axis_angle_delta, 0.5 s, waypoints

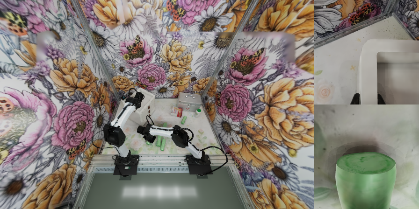R 162 116 18, -1 0 -100, -50 -86 1, 26. L 387 309 262, 44 59 -68, 86 -50 11, 17. Camera -128 55 901, 65 -1 -76, -1 -100 1

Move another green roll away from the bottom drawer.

right position: -0.1 0.0 0.2; rotation: 0.10 0.07 0.99 0.1; gripper: 5.1
left rotation: 0.55 -0.10 -0.83 0.1; gripper: 0.3
